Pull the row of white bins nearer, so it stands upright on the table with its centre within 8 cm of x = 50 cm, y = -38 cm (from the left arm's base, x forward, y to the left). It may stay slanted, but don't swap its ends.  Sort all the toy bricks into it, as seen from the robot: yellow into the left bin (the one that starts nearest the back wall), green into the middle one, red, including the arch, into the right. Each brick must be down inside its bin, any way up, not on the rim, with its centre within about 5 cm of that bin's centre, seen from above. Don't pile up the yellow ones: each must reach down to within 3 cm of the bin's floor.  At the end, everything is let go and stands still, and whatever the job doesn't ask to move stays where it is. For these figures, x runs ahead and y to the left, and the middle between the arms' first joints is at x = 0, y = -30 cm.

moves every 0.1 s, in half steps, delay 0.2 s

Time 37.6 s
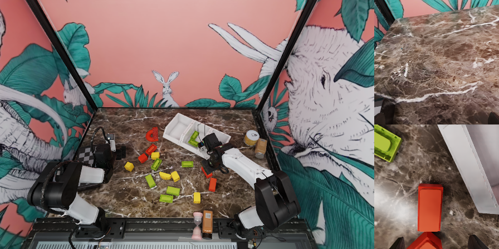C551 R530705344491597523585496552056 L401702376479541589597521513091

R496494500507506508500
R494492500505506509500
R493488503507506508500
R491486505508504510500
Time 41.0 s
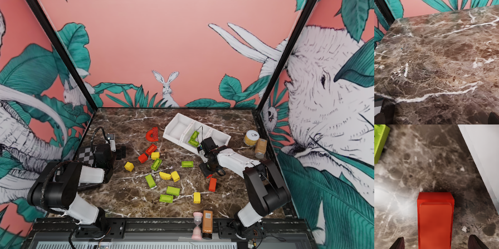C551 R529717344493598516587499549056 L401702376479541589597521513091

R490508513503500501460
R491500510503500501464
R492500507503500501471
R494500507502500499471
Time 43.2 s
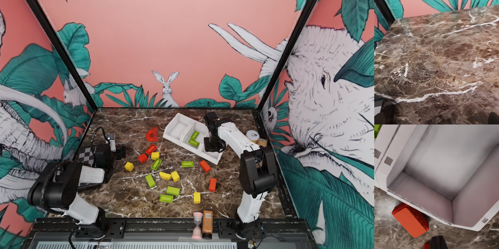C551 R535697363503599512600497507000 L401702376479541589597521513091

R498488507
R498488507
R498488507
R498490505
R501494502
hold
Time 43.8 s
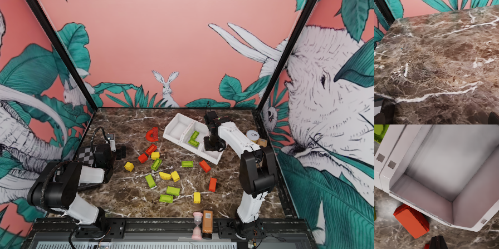C551 R535696364502599513600497507000 L401702376479541589597521513091

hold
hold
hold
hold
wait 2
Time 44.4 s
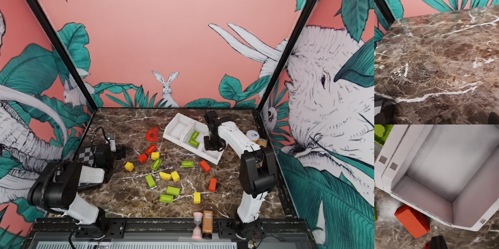C551 R535696365502599513600497507000 L401702376479541589597521513091

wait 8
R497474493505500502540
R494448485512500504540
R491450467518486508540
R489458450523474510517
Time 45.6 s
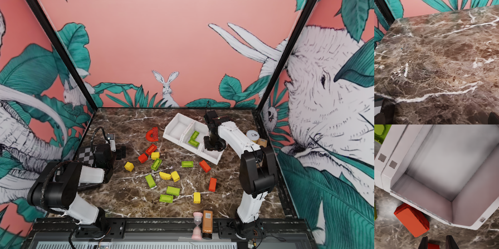C551 R535695364502599513600497507039 L401702376479541589597521513091

R491492443523462510509
R488520451520456507500
R483534466520452507500
R477536474523450508500
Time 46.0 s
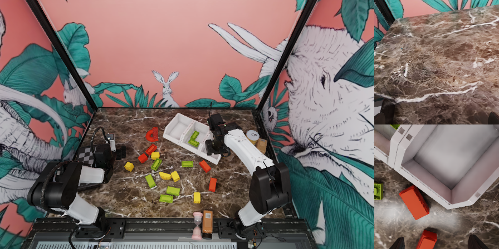C551 R535690356497597522598499517055 L401702376479541589597521513091

R477536479524452508500
R476534483524456508500
R477528492522462507500
R480526497519470505500
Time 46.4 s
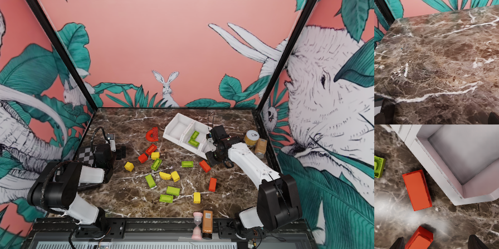C551 R535697349490596526592499539055 L401702376479541589597521513091

R482522503515476505500
R484520502512480504500
R485518501510484505500
R487518499508486505500
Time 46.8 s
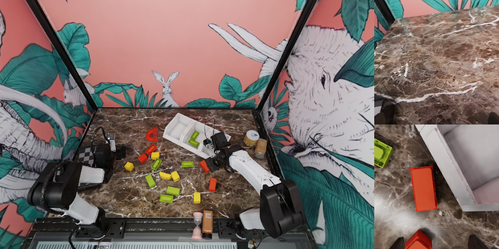C551 R534702347485595529586498551056 L401702376479541589597521513091

R488518496508488503500
R489518498508490503500
R490516497506490504500
R490510497506492504500
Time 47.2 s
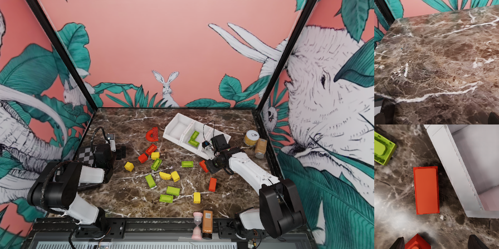C551 R533704346484594530583497555056 L401702376479541589597521513091

R491506499506494504500
R491504499504496505500
R493504498504498505500
R492504497504498505500
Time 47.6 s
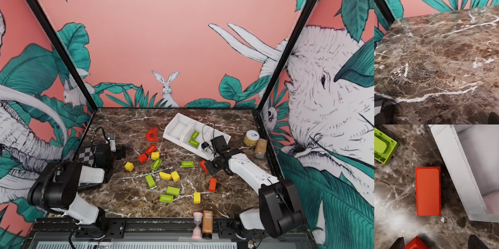C551 R533706346483594531582496558056 L401702376479541589597521513091

R493504498
R492504497
R492502497
R492502497
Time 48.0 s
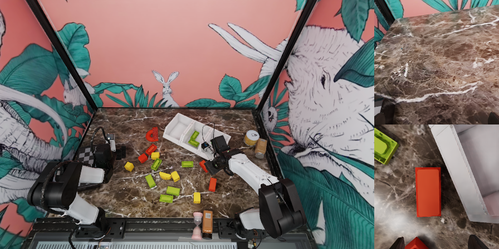C551 R533706346483594531581496558056 L401702376479541589597521513091

R492502497
R492502497
R492502497
R492502497
R495502498
R496500500
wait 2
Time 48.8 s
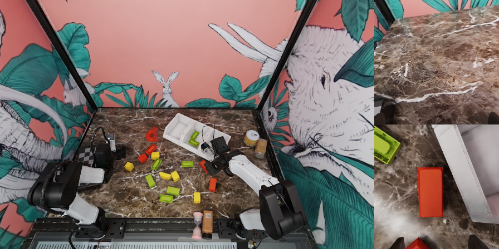C551 R532706346481593532581496558056 L401702376479541589597521513091

hold
hold
R492524507497500499500
R487540516495500498500
R484550519492500497500
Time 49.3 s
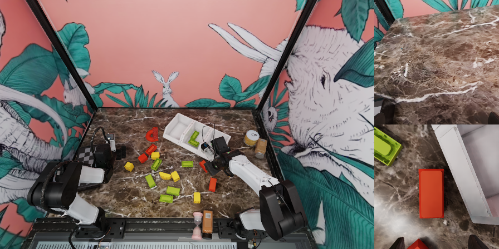C551 R532706346481593532581496559056 L401702376479541589597521513091

R489552517492502497500
R491540516
R493534516497502499500
R494532511
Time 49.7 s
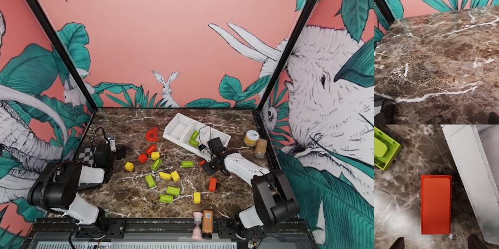C551 R530713348482594529580498560056 L401702376479541589597521513091

R497530508495504498500
R497526503495504498500
R499526503494504496500
R500528500492502497500
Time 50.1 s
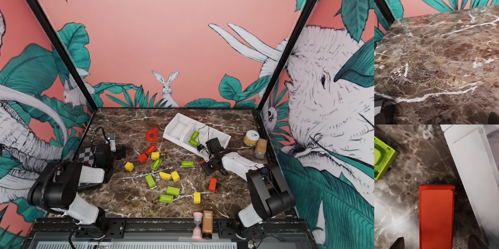C551 R528716350481594528580498560056 L401702376479541589597521513091

R502528499492502497500
R502522499494504496500
R503514501
R503510501
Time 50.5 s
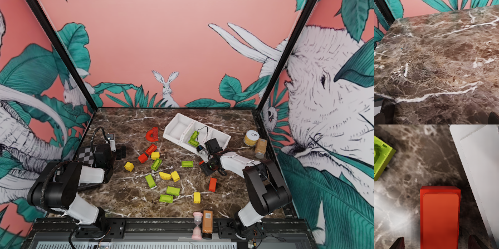C551 R528719349482595526580499560056 L401702376479541589597521513091

R504510500
R504512500
R504512500
R504510500
R504512500
R504512500
R504512499
R504512499
R504510500
R506510500
R506510500
R506510500
R506510500
R506512500
R506510500
R504506500
R503502503
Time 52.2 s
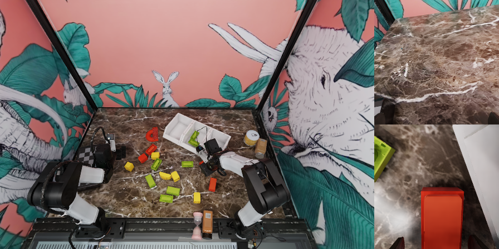C551 R528720349482595525580499560056 L401702376479541589597521513091

R503502503
R503502503
R503502503
R503502503
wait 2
R501498504
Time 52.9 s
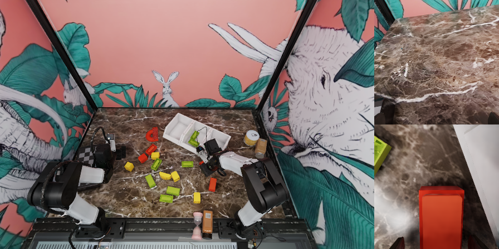C551 R528721349484596525581499559056 L401702376479541589597521513091

R501496502
R499496503
R499496503501500502460
R499496503501500502460
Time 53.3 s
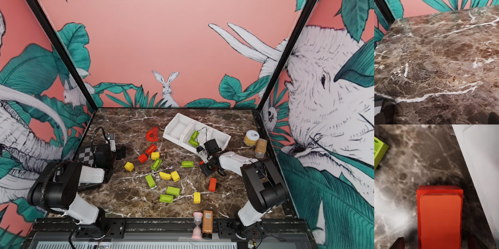C551 R528721349484596525581498559056 L401702376479541589597521513091

R499498503501500502464
R499496503501500502471
R499496503501500502470
R499496503501500502470
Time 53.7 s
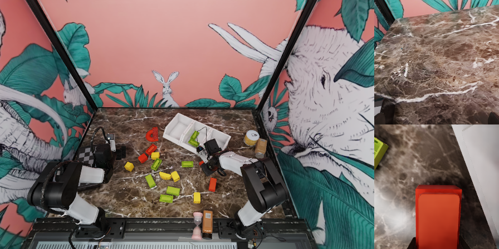C551 R528721349484596525581498559031 L401702376479541589597521513091

R501468508505500502490
R501438515508500505490
R508398521505504502490
R514370525500506500490
R523384521492522497490
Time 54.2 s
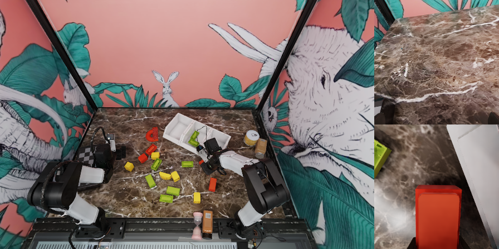C551 R528717350484595526581498559031 L401702376479541589597521513091

R531416509484534493490
R537454496477546490490
R540470499474552489490
R542482509476556488490
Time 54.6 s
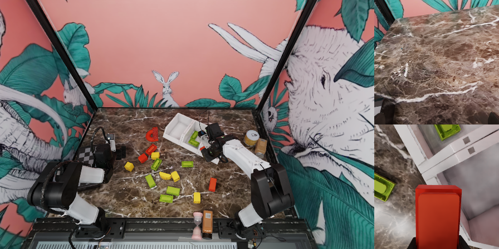C551 R528697359486594530587498549031 L401702376479541589597521513091

R543486518480556488490
R543490522484558487490
R542494527487558488490
R543500528489558487490
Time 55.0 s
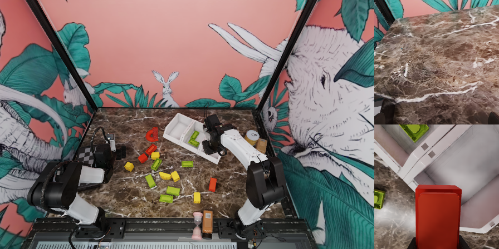C551 R532694363496597524596497528031 L401702376479541589597521513091

R543506528491558487490
R544510530492558486490
R542514531494558485490
R543520533496558484490
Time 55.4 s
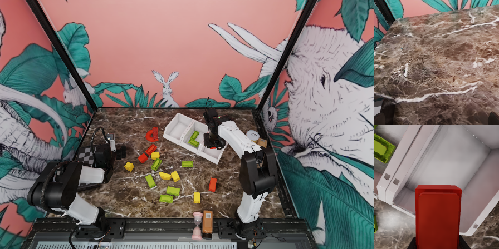C551 R536694370506598520600493501031 L401702376479541589597521513091

R543526533498560484490
R542530531501556485490
R538532526502550484490
R536526520503544486490
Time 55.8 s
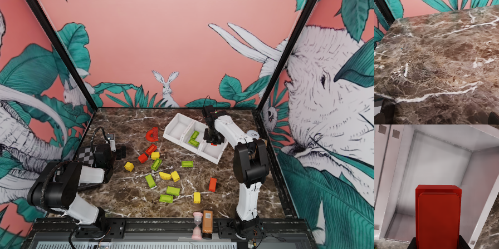C551 R539697377516597516596488475031 L401702376479541589597521513091

R529524514502532489490
R527520509501520491490
R525520503499514492490
R521518505499510492490
